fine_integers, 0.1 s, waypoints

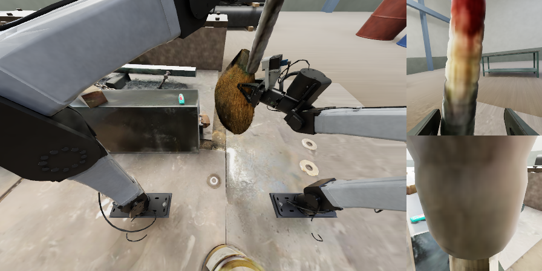R 363 -77 373, 65 76 3, 76 -65 1, 26. L 320 -93 667, 40 -86 31, -90 -44 -7, 70. Camera -47 69 602, 60 0 -80, 0 -100 0
36280,-7732,37306,-16742,-7772,-17373,2574,31980,-9253,66696,12108,-8449,17599,6990

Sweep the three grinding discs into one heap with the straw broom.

35724,-7406,36742,-16654,-8142,-17227,0,31798,-8759,66171,12140,-8701,17669,6992
